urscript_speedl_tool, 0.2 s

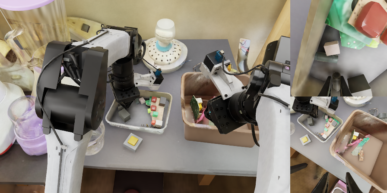R 151 473 332, -27 83 49, 88 1 47, 29. L -60 642 480, -1 100 -2, 33 -1 -94, 15. Camera 665, 0 78 62, 100 0 0

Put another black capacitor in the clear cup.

speedl(in_tool([0.000, 0.000, 0.000, 0.00, 0.00, 0.00]), a=5) # right
rq_move(175) # right
speedl(in_tool([-0.002, 0.002, 0.000, 0.00, 0.00, 0.00]), a=5) # left
rq_move(231) # left
